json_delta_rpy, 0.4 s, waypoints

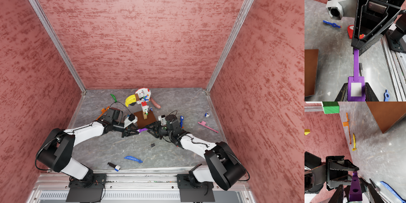R 262 -35 153, 30 87 -39, -22 -33 -92, 31. L 255 34 135, -2 -89 -45, -96 -10 25, 23. Camera -124 -60 889, 64 0 -77, 0 -100 0

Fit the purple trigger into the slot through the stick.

{"right": {"position": {"x": -18.6, "y": -18.0, "z": -1.5}, "rotation": {"roll": -0.7, "pitch": 3.8, "yaw": 2.6}, "grip": 0.37}, "left": {"position": {"x": 7.4, "y": 20.2, "z": 0.7}, "rotation": {"roll": -1.8, "pitch": -1.6, "yaw": 0.3}, "grip": 0.00}}
